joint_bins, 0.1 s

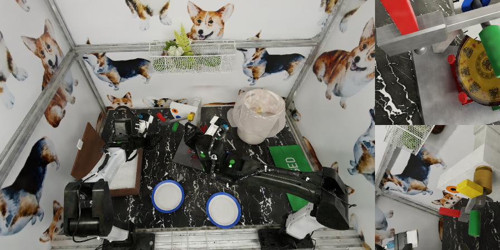R joints 61 89 71 8 43 66, 323 50 328, 94 31 -15, 4 -54 -84, 35. L joints 0 85 55 -12 40 2, 386 194 188, 56 -66 -51, -52 -75 40, 25. Camera -128 69 894, 63 -1 -77, -3 -100 -1

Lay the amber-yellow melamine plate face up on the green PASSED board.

127 120 124 124 122 123 98 125 127 121 139 128 131 56
